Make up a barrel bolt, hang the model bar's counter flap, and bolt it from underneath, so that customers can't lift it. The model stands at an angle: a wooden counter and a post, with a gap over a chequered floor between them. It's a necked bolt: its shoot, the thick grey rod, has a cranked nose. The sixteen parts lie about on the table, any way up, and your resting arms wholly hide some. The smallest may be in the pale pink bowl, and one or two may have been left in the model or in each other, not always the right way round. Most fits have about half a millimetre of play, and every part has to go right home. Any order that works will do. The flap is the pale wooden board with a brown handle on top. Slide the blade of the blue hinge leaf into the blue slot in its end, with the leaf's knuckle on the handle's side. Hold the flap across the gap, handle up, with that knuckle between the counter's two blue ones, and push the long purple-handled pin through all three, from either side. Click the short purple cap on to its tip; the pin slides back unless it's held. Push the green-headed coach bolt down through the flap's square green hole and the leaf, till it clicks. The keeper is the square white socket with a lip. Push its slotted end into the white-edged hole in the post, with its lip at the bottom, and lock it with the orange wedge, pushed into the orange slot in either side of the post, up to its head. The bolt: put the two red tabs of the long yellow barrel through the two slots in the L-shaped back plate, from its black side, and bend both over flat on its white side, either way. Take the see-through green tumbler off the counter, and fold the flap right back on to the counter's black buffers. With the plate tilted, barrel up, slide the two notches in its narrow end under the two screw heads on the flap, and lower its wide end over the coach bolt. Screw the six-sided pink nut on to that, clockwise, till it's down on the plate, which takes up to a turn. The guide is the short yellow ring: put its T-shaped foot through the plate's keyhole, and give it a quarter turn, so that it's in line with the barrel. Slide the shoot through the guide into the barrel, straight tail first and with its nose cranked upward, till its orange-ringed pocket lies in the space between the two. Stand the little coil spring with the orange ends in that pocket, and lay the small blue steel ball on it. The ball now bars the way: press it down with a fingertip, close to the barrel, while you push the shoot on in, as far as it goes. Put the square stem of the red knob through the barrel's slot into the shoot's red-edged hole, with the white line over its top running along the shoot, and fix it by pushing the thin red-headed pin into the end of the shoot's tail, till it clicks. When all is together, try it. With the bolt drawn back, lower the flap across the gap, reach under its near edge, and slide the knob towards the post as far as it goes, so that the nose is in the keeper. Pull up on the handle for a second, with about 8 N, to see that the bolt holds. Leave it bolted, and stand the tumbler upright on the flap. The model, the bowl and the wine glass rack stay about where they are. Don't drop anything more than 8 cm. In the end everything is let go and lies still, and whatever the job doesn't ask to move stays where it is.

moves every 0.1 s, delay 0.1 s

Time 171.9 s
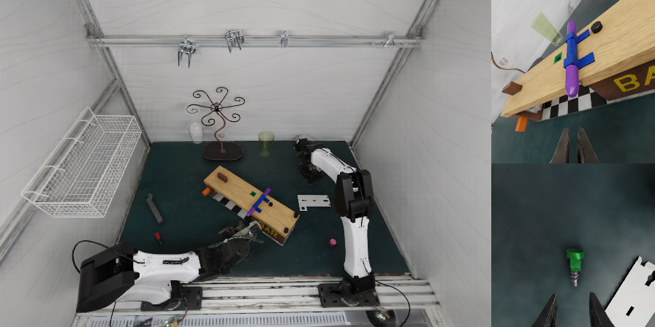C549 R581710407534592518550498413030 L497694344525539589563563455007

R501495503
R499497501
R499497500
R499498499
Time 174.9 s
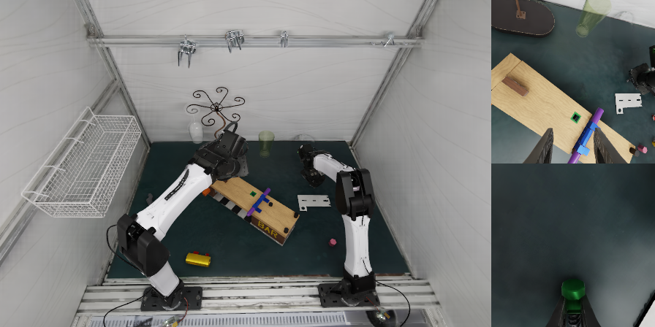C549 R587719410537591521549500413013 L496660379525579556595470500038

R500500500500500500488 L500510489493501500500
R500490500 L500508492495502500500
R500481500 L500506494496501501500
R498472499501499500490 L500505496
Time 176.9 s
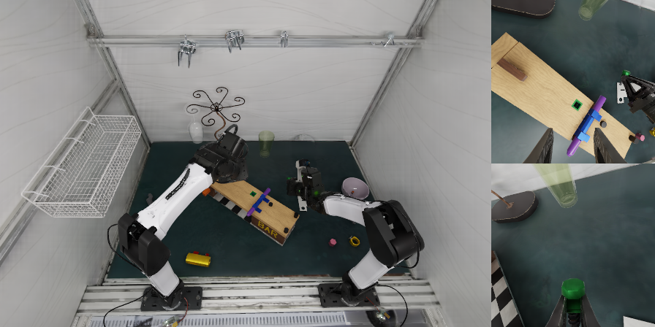C549 R548697396465557574593529521013 L496663375526583549595469502038

R432440489538452509490
R433447485537452508490
R435455480536452507490
R435454477536451507490
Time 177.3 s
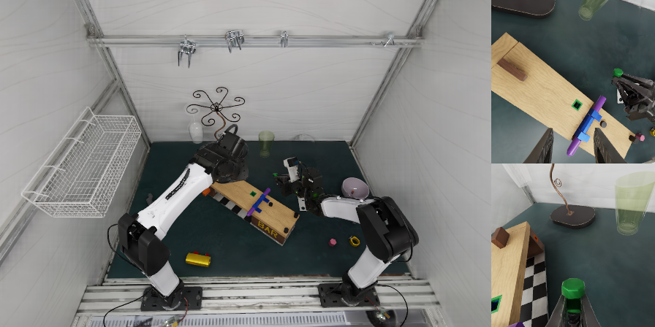C549 R532690394433536565574524563013 L496663375526583549595469502038

R436448477537451508490
R437445476538451509490
R440448473538451509490
R443456469536451508490
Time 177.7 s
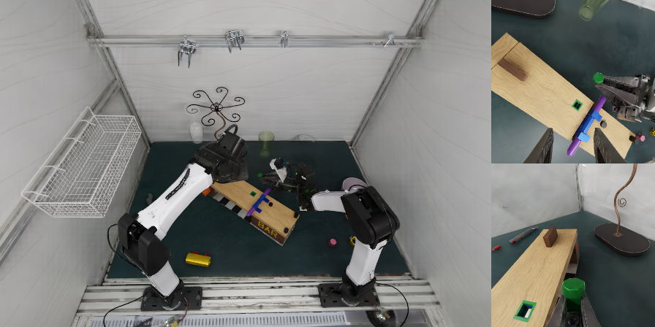C549 R515684391409520537539507592013 L496663375526583549595470502038

R446462467535451507490
R463470470526464506490
R479478475517476504490
R492485480509486503490
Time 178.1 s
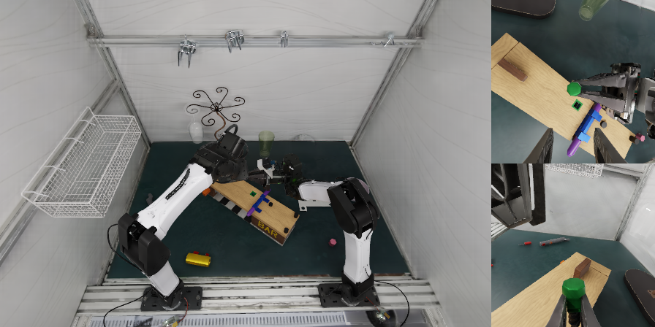C549 R501677387400509504502482598013 L496663375526583549595470502038

R495487487506491502490
R495486490505493503490
R495485492504494503490
R495486493504495503490
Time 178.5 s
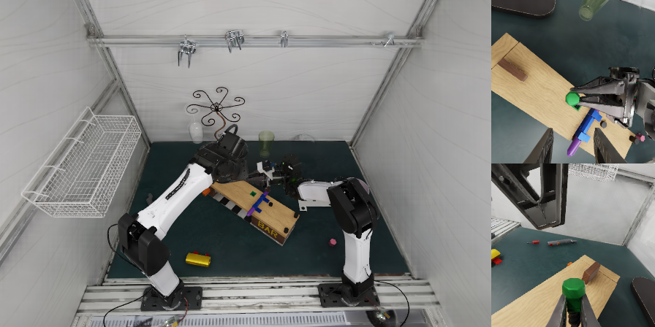C549 R501677384400508498496479598013 L496663375526583549595470502038

R496488495503497502490
R498492497502498501490
R499494499
R500494501
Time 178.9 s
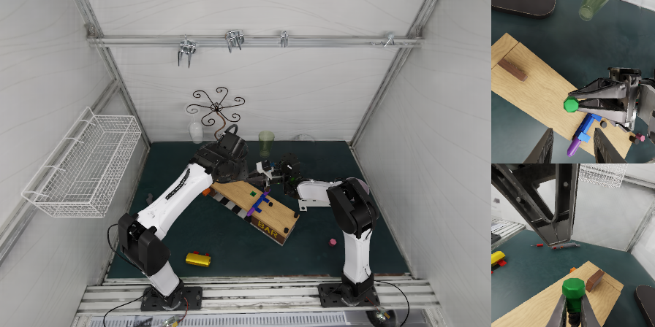C549 R499674382400507494492477597013 L496663375526583549595470502038

R501496501
R501497500
R501498500
R501498500
R501498500
R501498500
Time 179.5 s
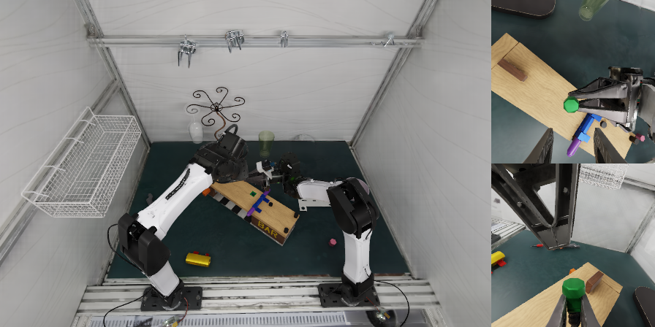C549 R499674382400507494492477597013 L496663375526583549595470502038

R501498500
R501498500
hold
hold
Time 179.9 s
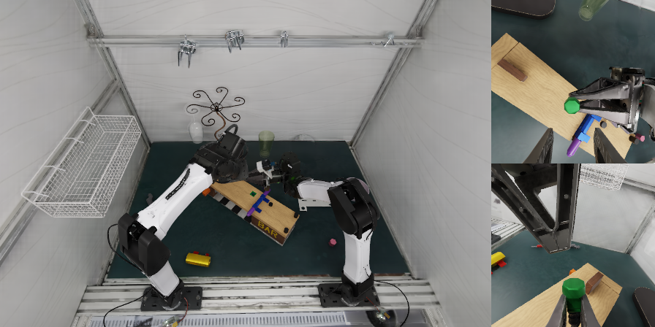C549 R499673382400506494492476597013 L496663375526583549595470502038

hold
hold
L502508504501501498500
L503514508
L503519509500501497500
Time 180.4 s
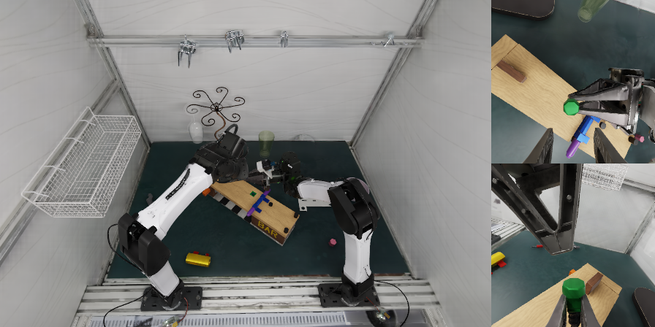C549 R499673382400506494492476597013 L496663376526583550595469502038

L504519508
L504517507
L502515507
L501515506499501498500
